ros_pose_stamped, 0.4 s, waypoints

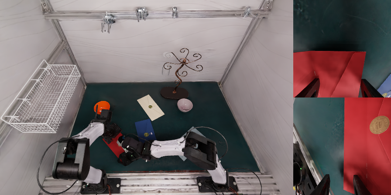R 129 205 26, 1 66 -75, 60 -61 -53, 38. L 275 261 25, 22 -17 -96, 65 -71 27, 63. Camera -122 63 883, 64 0 -77, -1 -100 -1
right_pose: {position: {x: 0.1286, y: 0.2054, z: 0.0255}, orientation: {x: -0.889, y: -0.294, z: -0.113, w: 0.333}}
right_gripper: {position: 0.0381}
left_pose: {position: {x: 0.2750, y: 0.2612, z: 0.0249}, orientation: {x: 0.921, y: 0.362, z: 0.074, w: 0.119}}
left_gripper: {position: 0.0628}

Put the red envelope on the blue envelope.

right_pose: {position: {x: 0.1281, y: 0.1979, z: 0.0067}, orientation: {x: -0.900, y: -0.287, z: -0.104, w: 0.311}}
right_gripper: {position: 0.0373}
left_pose: {position: {x: 0.2515, y: 0.2663, z: 0.0089}, orientation: {x: 0.912, y: 0.362, z: 0.064, w: 0.184}}
left_gripper: {position: 0.0558}
